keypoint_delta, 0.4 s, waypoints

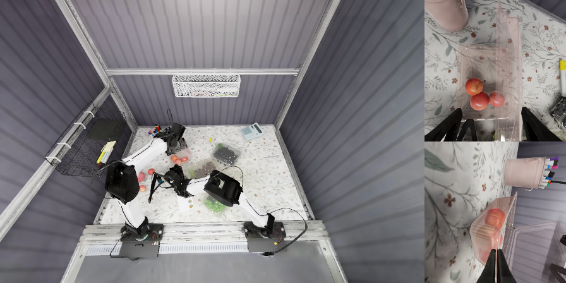R -226 829 476, -29 34 90, -12 -94 31, 4. L -214 735 548, -9 86 50, 91 -14 40, 77. Camera 889, 0 78 63, 100 0 0

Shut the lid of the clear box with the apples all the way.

R501499500498498501499506498 L457519477510496502502502501
